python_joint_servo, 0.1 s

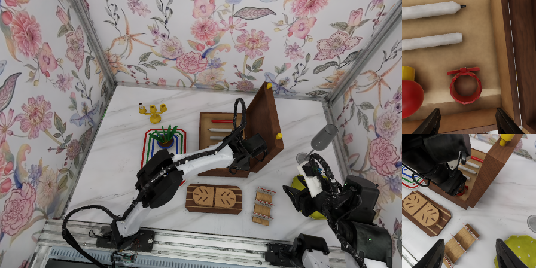R joints -7 30 49 -62 -32 -27, 170 -231 241, 67 46 -58, 57 -82 1, 56. L joints -56 123 102 -52 -16 -50, 310 -68 85, 39 -7 -92, -7 -100 4, 62. Camera -101 41 899, 54 4 -84, 9 -100 2
right.servo_j([-0.116, 0.522, 0.848, -1.080, -0.564, -0.480])
right.gripper.move(0.056)
left.servo_j([-0.980, 2.155, 1.778, -0.906, -0.278, -0.876])
left.gripper.move(0.062)

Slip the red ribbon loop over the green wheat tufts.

left.servo_j([-0.998, 2.169, 1.803, -0.937, -0.326, -0.911])
